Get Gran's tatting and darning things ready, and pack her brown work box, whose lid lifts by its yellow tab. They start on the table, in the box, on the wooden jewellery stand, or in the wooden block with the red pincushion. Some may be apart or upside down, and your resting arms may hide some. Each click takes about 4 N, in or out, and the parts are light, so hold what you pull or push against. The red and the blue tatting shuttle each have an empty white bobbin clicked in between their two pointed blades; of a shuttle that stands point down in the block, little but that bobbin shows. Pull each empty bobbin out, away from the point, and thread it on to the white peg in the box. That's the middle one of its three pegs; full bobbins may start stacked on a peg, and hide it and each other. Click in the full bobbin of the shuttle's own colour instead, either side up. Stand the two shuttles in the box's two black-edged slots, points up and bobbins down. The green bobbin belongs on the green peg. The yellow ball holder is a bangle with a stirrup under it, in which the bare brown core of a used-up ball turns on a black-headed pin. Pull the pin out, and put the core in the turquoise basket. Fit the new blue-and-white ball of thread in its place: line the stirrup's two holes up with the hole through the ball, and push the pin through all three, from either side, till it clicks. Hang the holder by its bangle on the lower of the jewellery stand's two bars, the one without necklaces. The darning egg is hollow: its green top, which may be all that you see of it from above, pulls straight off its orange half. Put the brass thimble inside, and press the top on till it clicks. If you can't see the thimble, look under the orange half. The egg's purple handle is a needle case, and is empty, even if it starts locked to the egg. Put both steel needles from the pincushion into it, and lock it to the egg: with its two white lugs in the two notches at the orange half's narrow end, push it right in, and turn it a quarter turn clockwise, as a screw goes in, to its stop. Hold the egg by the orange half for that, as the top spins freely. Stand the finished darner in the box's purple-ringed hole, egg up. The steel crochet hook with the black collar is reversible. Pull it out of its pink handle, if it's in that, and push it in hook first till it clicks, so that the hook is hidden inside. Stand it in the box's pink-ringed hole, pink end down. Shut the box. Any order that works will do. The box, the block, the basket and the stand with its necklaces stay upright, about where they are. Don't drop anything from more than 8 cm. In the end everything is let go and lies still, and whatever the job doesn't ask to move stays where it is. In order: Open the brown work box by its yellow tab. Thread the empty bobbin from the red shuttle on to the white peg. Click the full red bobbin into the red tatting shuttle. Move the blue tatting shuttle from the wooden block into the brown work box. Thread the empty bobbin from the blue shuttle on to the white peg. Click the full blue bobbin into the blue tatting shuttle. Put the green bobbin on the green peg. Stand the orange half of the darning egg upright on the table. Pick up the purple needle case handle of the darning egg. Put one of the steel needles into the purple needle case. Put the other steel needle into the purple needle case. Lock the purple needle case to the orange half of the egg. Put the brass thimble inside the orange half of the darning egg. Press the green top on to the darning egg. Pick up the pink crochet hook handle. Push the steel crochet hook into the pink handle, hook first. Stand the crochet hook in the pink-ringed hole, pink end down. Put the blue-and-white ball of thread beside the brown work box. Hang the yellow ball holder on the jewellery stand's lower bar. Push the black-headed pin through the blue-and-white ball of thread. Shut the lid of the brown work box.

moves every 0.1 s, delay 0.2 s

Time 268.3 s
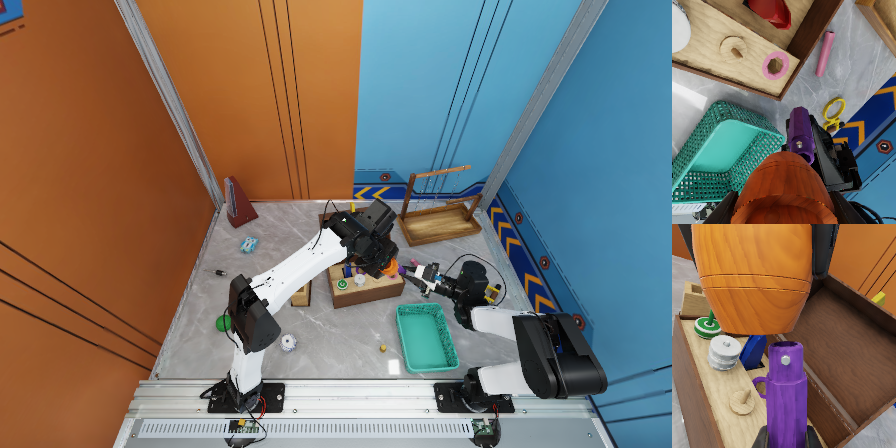C549 R550681360412511546538459583020 L536665353550584519558451565051

L502491506505501498490
L501492506505501499490
L501492506505501499490
L501492506505501499490
